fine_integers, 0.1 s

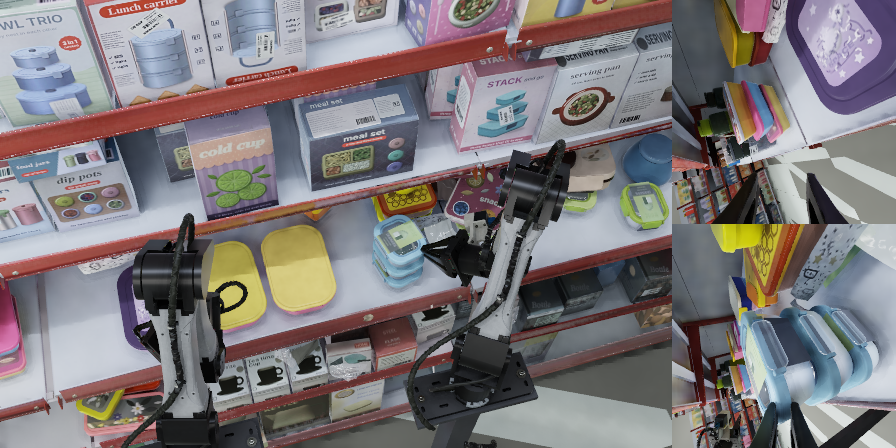R 317 -267 131, 63 62 -47, -35 -32 -88, 12. L 259 291 168, 59 61 -54, -38 -37 -84, 35. Camera -423 113 1562, 50 -13 -85, -25 -97 0
31708,-26689,13082,-19284,8234,-4729,1170,25912,29122,16793,-20037,8291,-4356,3507

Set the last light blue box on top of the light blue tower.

31730,-26703,13087,-19305,8237,-4733,0,25888,29126,16771,-20044,8295,-4347,3574
